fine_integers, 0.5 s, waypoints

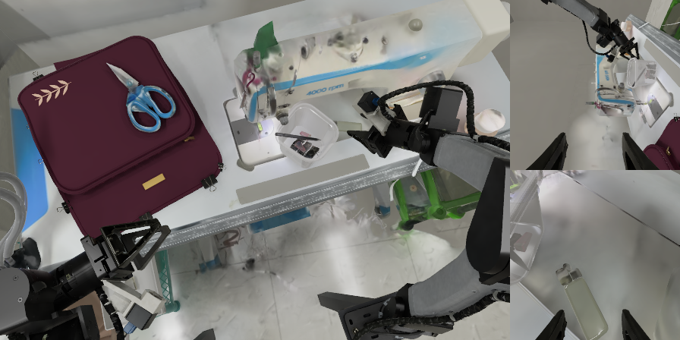R 406 -327 29, 65 41 -63, 61 -78 12, 52. L 259 118 229, 28 -96 -1, -2 0 -100, 54. Camera 143 -10 751, 30 -7 -95, -29 -96 -1
40616,-32657,2851,-25194,-9543,-12487,5188,25902,11786,22856,-3111,20831,-20729,5372

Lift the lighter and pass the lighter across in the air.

40162,-32359,1336,-25150,-9484,-12090,5166,25900,11784,22863,-3107,20830,-20729,5384
